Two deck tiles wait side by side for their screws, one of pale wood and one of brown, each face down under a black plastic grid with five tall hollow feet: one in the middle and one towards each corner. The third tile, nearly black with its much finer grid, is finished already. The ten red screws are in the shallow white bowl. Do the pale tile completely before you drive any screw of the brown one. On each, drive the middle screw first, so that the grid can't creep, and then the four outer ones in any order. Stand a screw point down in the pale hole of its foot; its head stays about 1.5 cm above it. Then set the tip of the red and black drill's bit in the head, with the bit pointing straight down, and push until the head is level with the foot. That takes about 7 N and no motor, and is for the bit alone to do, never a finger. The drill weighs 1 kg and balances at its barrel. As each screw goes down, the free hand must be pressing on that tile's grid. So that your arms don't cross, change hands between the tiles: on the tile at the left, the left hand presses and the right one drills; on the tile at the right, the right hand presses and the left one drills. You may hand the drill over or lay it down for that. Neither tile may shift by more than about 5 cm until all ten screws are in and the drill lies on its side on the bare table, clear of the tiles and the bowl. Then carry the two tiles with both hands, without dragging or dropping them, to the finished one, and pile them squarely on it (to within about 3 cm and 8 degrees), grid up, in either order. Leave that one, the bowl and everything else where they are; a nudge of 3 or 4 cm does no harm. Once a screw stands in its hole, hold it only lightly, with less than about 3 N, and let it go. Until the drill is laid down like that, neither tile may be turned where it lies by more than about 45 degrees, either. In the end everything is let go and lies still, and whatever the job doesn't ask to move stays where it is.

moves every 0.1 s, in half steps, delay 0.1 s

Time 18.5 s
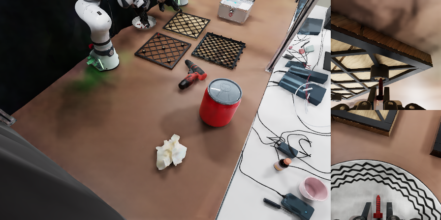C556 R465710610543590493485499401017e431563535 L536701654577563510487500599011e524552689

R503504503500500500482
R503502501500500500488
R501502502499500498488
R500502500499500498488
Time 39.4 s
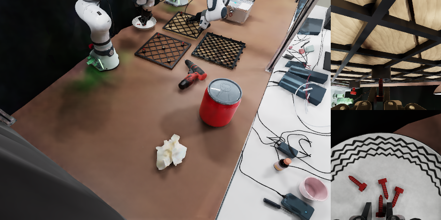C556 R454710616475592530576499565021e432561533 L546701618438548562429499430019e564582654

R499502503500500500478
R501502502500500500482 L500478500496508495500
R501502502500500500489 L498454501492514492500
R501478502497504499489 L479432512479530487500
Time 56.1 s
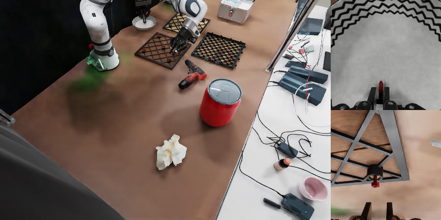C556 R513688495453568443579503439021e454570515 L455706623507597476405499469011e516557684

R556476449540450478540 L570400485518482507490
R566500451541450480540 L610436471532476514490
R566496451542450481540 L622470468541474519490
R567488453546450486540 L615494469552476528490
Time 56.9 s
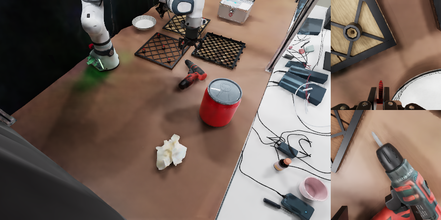C556 R539682476497599483600504508086e440555495 L496691612474591532421499438011e535554683

R549496476533468505500 L536492482531492526490
R554496474539456509500 L538488488540488535490
R567500464550452509500 L566506477551484547490
R563512459546452510500 L571534469549486546490
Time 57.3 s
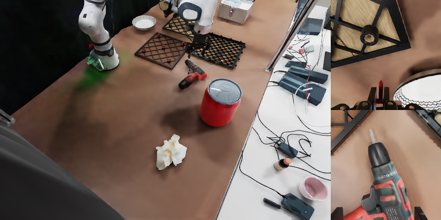C556 R550681469494599508593503537087e448562489 L508690608451571551428500431011e545564668

R538530492530466509500 L516542486531494530490
R518534505516482506500e538544468 L491534489513498514490
R501518508505492502500e510514483 L492508497
L497496499
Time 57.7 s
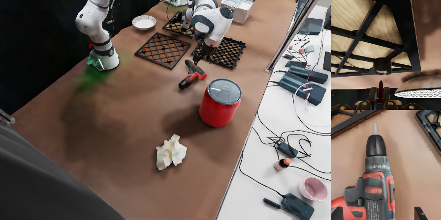C556 R554688468487597522585500552087e458571481 L510698607440555559430500429011e554579654

R500496496 L499496498
R497498503 L497496499
L497496499
hold
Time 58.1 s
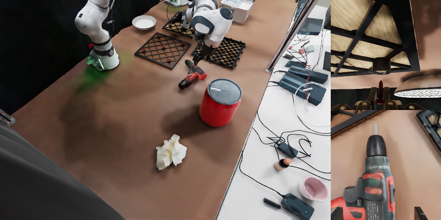C556 R554687468487597522585500552087e458571480 L510698607440555558430500428011e554579654

hold
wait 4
R497514503 L500506500
R494528507 L501512502
R490552511 L500520500
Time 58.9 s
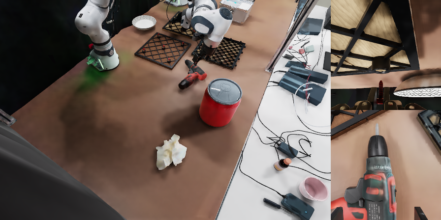C556 R553689468487597522585500552087e458571481 L510698607440554558430500428011e554579654

R489564516 L502524499
R490570517 L501518497
R492566517 L503510497
R493558514 L503504497
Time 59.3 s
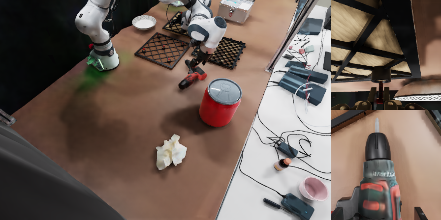C556 R551703471486597521585501552087e461574481 L510702607439554558431500428011e555580653

R495552513 L502504499
R499536512 L502504499502500499514
R501522508 L502504499502500499511
R502508504502500499460 L502502499500500500511
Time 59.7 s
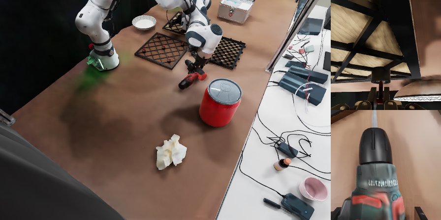C556 R549711473487597521585500552087e463577481 L510702607439554558431500428019e555580653

R503502501502500499460
R503502501502500499460 L500472500498502495478
R503502501502500499460 L501448502495502489478
R503502503502500499460 L493418505485504465481
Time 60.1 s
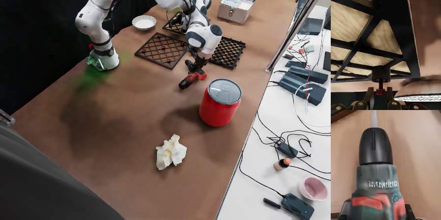C556 R549711473486597522585500552061e463577481 L510697606442557558430501429008e551575658

R505502502502500499460 L486412513477506447491
R505502502502500499460 L477426517471508439500
R505502502502500499460 L478446519472506440500
R504502500 L489470514472504442500
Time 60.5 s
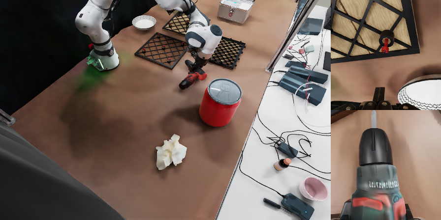C556 R549711473486597522585500552061e463577481 L507681608474585547430517430000e540558675

R503502501 L486470513472506442500
L481464513473506440500
L483466512473506440500
L484468509473506440500
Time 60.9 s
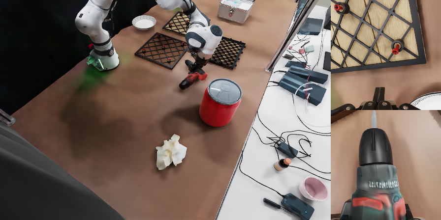C556 R549711473487597522585500552061e463577480 L503674611515595529437532429000e531551688

L485466511473506440500
L483464512472506442500
L484464509473506444500
L488478503482504460500
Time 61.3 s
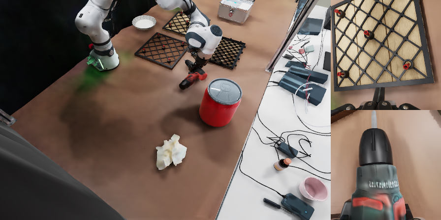C556 R549711473487597522585500552061e463577480 L500666613554583509449541424000e525551691

L491488500491502474500
L502496495496500491500
L504498498
hold
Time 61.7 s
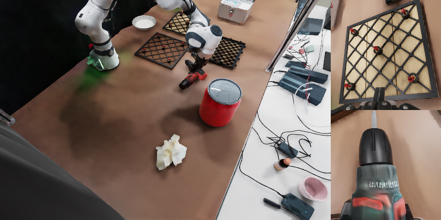C556 R549711473487597522585500552061e463577480 L499664613564577504453543423000e522552689

hold
hold
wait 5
R501492502500504500490 L505518507505512496500
R496480502499506498490 L512536512507526490500
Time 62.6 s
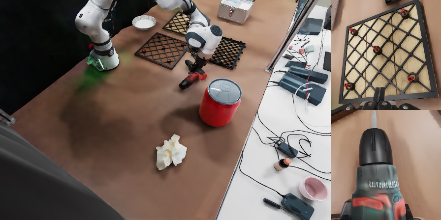C556 R550711473487597523586500551061e462576481 L500665614564576504451545425000e522552689

R488446507497516499490 L520568522508546483500
R479414512496526500490 L527584525512558482500
R476392539494542501490 L528592529513562479500
R475396561492554501490 L530592524513562479500
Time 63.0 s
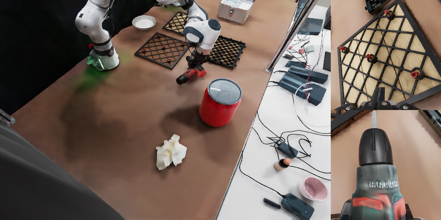C556 R548698476492597522594500533061e456569484 L504681620571568484434558452000e520553688

R479426586487556501490 L523600518512558482500
R488444593485558500490 L521610517509552485500
R494458595486558502490 L511586506505530491500
R494462595486558502490 L503558497500512496500
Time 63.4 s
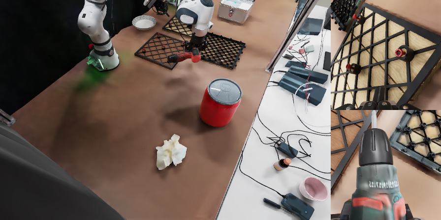C556 R545687496499599516600503491061e446559493 L509701625569562464429568481000e518557682

R495462594484558503490 L494524487
R495462594484560503490 L499516492
R496462596484558507490 L500514500
R497462591485558511490 L500514496
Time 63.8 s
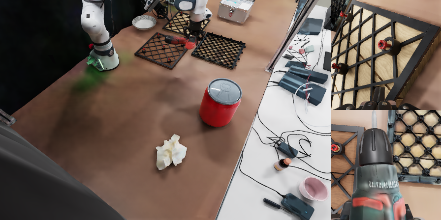C556 R545682517500600506586503450061e443557502 L509705624569562463429568482000e516561676

R498460590483558516490 L499510494
R501462591484556518490 L499508494
R500464590486554522490 L498502496
R502462589486554524490 L498502496
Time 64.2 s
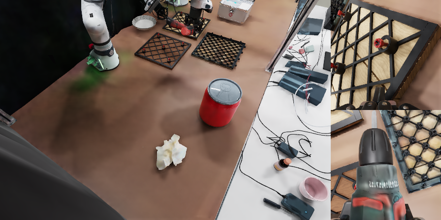C556 R544677537488599498558505419061e447561510 L509707624569562463429568482000e515561675

R499460588487554525490 L498502496
R498460590488554527490e556556532 L498502496
R497460593492554527490e558564527 L498502496
R498458590493554529490
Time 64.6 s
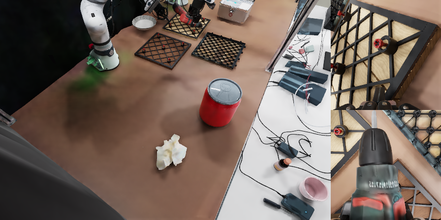C556 R543672557469595499520505402061e457573517 L508707623569562463429568482000e515562675

R501458591498552531490
R497458597501552532490
R498458595507552532490
R498458589510550533490
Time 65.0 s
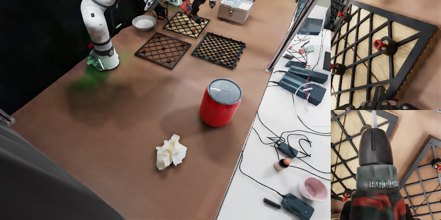C556 R544667577452586515480506402061e468589521 L508707623569561462429568481000e515562675

R496456589517548534490
R496458589519548533490
R496460589521548532490
R493458588521548532490
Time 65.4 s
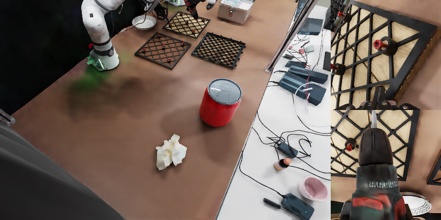C556 R544662595444570544446509417061e473599520 L508707623569561462429568481000e515562675

R491462589523548533490
R491466585523548532490
R493478578524548531490
R493488573526548530490
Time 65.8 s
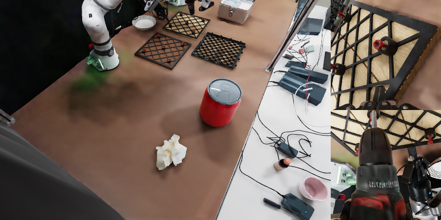C556 R544658613451549572419505442061e471593517 L508707623569561462429568481000e515562675

R493510553527540525490
R494526536523534518490
R496522515516522511490
R496510506511512504490
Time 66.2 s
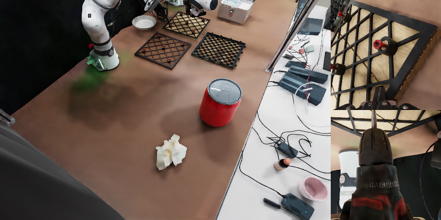C556 R544667621467531589406499465061e470589515 L508707623569561462429568481000e515562675

R496488502507502501490
R499478503
R498480501
R496482502
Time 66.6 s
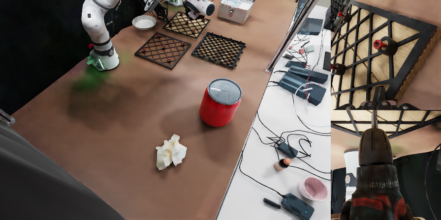C556 R544668621468529590406500467061e470589515 L508707623569561462429568481000e515562675

R496480502
R496482502
R498486501
R498492501
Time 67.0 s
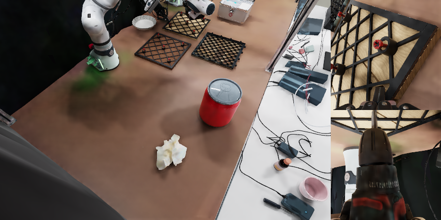C556 R544666621468528590406500466061e470589515 L508707623569561462429568481000e515562675

R498496501
hold
hold
hold
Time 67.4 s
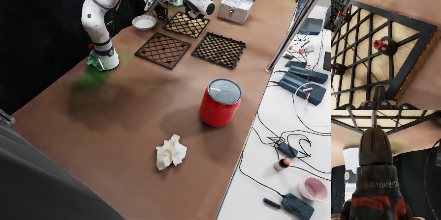C556 R543665621467528590406500466061e470589514 L508707623569561462429568481000e515562675

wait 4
R500508500 L500504500
R500516500 L500506500
R502524499 L500506500
R504526500 L500506500
R505522502 L500506500
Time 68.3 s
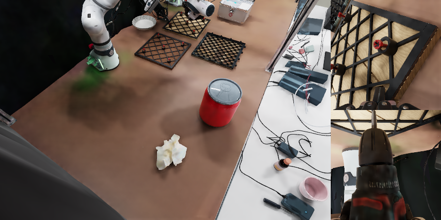C556 R543669621467528590406500466061e471590515 L508707623570561462430569481000e515562675

R503518503 L500506500
R502518505 L500506500
R505520507 L500506500
R504524505 L500506500
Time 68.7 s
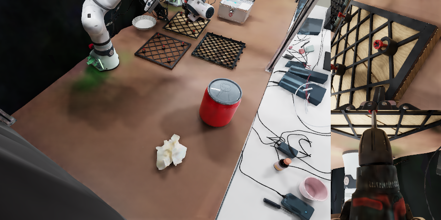C556 R543671622467527591406500466061e472592515 L508707623570561462430569481000e515562675

R503530501 L500506500
R501528502 L500506500
R501522502 L500506500
R501516502 L500506500
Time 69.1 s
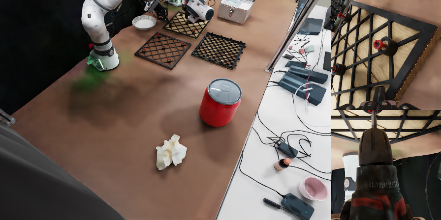C556 R544674622467527591406500466061e472594515 L508707623570561462430569481000e515562675

R501514502 L500506500
R501514502 L500506500
R501514502 L500506500
R500510500 L500506500
R501510497 L500506500
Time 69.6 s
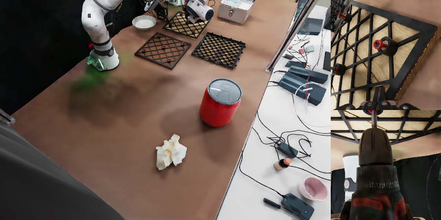C556 R544674622467527591406500466061e472594515 L508707623570561462430569481000e515562675

R501510497 L500506500
R501508497 L500506500
R501508497 L500506500
R501508497 L500506500
R499508498 L500506500
R499508498 L500506500
R497478497 L500506500
R494448496 L500506500
R450434487 L500506500
R408428479502500504490 L500506500
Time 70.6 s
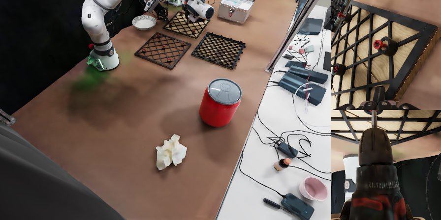C556 R542669621468530590406500466061e469587514 L508707623570561462430569481000e515562675

R373458469 L500506500
R376478467502502504490 L500506500
R389484472 L500506500
R397482475 L500506500
